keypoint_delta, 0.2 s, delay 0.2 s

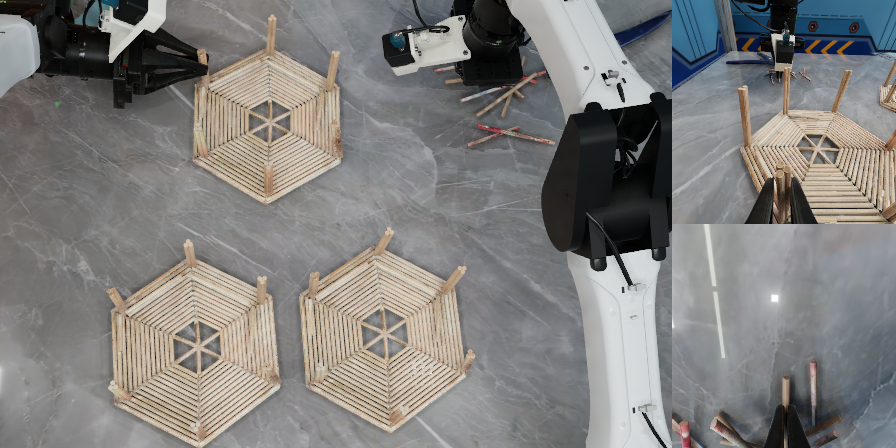R 209 859 517, -1 100 6, -10 -6 99, 4. L -113 821 499, 98 18 2, 2 -2 -100, 13. Camera 875, 5 94 35, 100 -5 0

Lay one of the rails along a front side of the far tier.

R500500500500500504500500496 L500503500500500512500500487
